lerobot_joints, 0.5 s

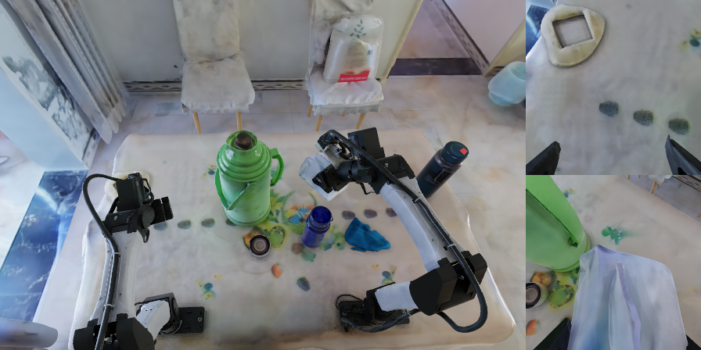R joints 15 82 82 -54 -14 -18, 345 -163 251, 49 39 -78, 61 -79 -1, 74. L joints 9 63 52 -46 -3 -5, 279 357 170, 54 15 -83, 27 -96 0, 91. Camera -122 46 970, 54 -3 -84, -4 -100 1
{"right_j1.pos": 15.0, "right_j2.pos": 82.4, "right_j3.pos": 82.4, "right_j4.pos": -54.3, "right_j5.pos": -13.8, "right_j6.pos": -17.7, "right_grip.pos": 80, "left_j1.pos": 9.3, "left_j2.pos": 63.0, "left_j3.pos": 52.4, "left_j4.pos": -46.2, "left_j5.pos": -3.3, "left_j6.pos": -5.2, "left_grip.pos": 99}

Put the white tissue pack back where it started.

{"right_j1.pos": -1.6, "right_j2.pos": 95.9, "right_j3.pos": 71.7, "right_j4.pos": -34.1, "right_j5.pos": -28.2, "right_j6.pos": -36.8, "right_grip.pos": 58, "left_j1.pos": 9.3, "left_j2.pos": 63.0, "left_j3.pos": 52.4, "left_j4.pos": -46.2, "left_j5.pos": -3.3, "left_j6.pos": -5.2, "left_grip.pos": 100}
